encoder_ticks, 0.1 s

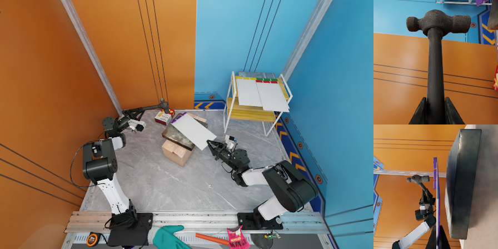R joints 26 91 22 72 -18 90, 336 -78 189, 71 70 3, 4 0 -100, 2. L joints 16 113 63 68 61 69, 497 289 270, 67 -72 15, 4 -16 -99, 21. Camera -108 28 879, 63 1 -77, 0 -100 -1
2348,3087,2294,2864,1847,3067,2,2227,3336,2769,2819,2746,2838,21

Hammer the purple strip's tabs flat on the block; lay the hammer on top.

2351,3111,2297,2820,1845,3067,0,2227,3336,2769,2819,2746,2838,0
